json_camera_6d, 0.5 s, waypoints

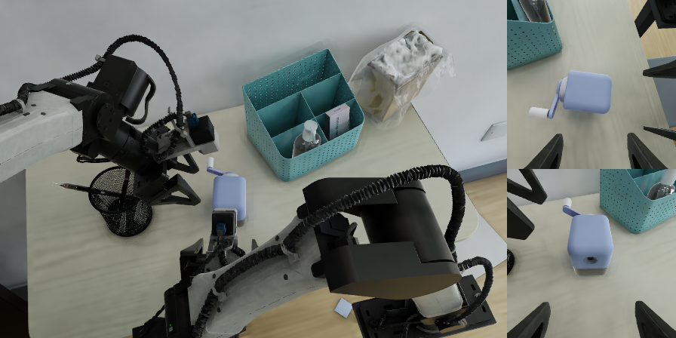R -42 123 714, 2 -47 88, 100 3 -1, 79. L -98 23 720, 65 44 63, 10 77 -64, 60. Camera 739, 1 -53 -85
{"right": {"position": [-0.042, 0.123, 0.714], "rotation": [0.017, -0.882, -0.471, 1.000, 0.026, -0.011], "gripper": 0.079}, "left": {"position": [-0.098, 0.023, 0.720], "rotation": [0.757, -0.473, -0.450, 0.101, 0.766, -0.635], "gripper": 0.060}}

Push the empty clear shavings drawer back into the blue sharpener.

{"right": {"position": [-0.042, 0.123, 0.714], "rotation": [0.017, -0.883, -0.469, 1.000, 0.025, -0.010], "gripper": 0.080}, "left": {"position": [-0.087, -0.017, 0.680], "rotation": [0.683, -0.435, -0.587, 0.076, 0.841, -0.535], "gripper": 0.060}}
